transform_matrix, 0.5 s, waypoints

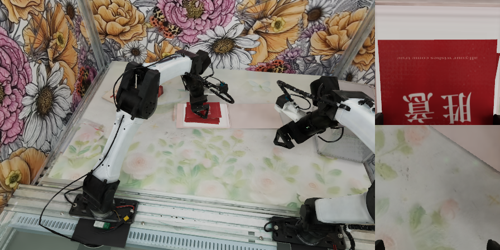R 261 -252 126, 30 27 -91, 64 -77 -1, 95. L 437 28 48, 3 -33 -94, -99 -12 1, 89. Camera -246 20 723, 65 7 -76, 11 -99 0
right matrix: 0.708 0.638 0.303 0.261 0.579 -0.770 0.268 -0.252 0.404 -0.014 -0.915 0.126; gripper: 0.095
left matrix: 0.118 -0.992 0.034 0.437 -0.936 -0.122 -0.331 0.028 0.333 0.007 -0.943 0.048; gripper: 0.089

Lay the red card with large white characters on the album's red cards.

right matrix: 0.705 0.643 0.299 0.261 0.582 -0.765 0.274 -0.251 0.405 -0.019 -0.914 0.126
left matrix: 0.121 -0.992 0.035 0.437 -0.935 -0.126 -0.330 0.030 0.332 0.007 -0.943 0.050; gripper: 0.084
